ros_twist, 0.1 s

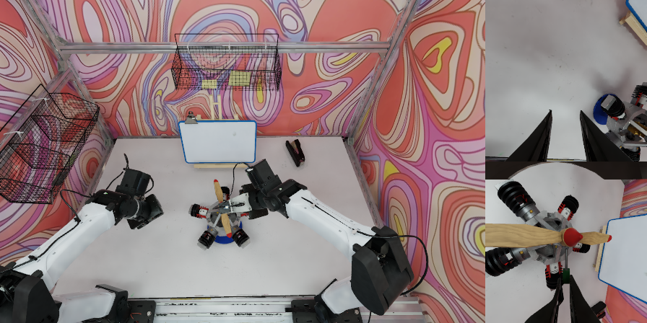R 291 -55 167, 35 48 -81, 84 22 50, 9. L 271 231 127, 36 -10 -93, 45 -85 27, 37. Camera -124 -58 881, 64 0 -77, -1 -100 0

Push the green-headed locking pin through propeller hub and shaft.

right_twist: {linear: {x: 0.000, y: 0.000, z: 0.000}, angular: {x: 0.00, y: 0.00, z: 0.00}}
right_gripper: {position: 0.000}
left_twist: {linear: {x: 0.000, y: 0.000, z: 0.000}, angular: {x: 0.00, y: 0.00, z: 0.00}}
left_gripper: {position: 0.037}
